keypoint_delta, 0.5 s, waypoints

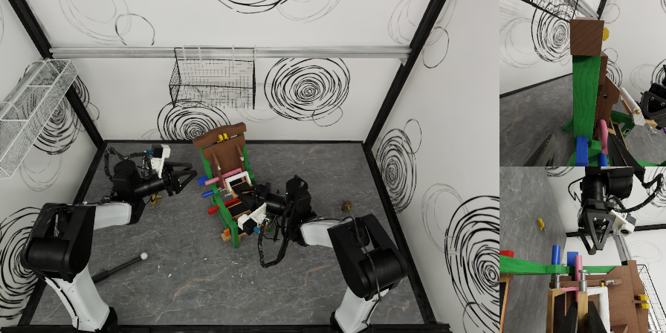R -24 706 482, -93 7 37, -3 -99 11, 8. L -178 691 557, 88 2 47, 45 -33 -83, 51. Camera 897, 1 77 64, 100 -1 0

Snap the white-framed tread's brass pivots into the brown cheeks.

R496481508501474507503490501 L501494502502497496498496505
